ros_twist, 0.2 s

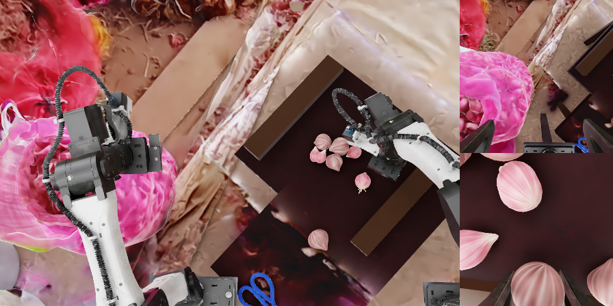R 308 -145 30, -1 0 -100, 87 -50 -1, 46. L 272 360 323, 42 0 -91, 1 -100 0, 94. Camera 5 -15 1280, 25 19 -95, 3 -98 -19

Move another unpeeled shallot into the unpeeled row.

right_twist: {linear: {x: 0.001, y: 0.000, z: -0.014}, angular: {x: 0.00, y: 0.00, z: 0.00}}
right_gripper: {position: 0.042}
left_twist: {linear: {x: 0.000, y: 0.000, z: 0.000}, angular: {x: 0.00, y: 0.00, z: 0.00}}
left_gripper: {position: 0.094}
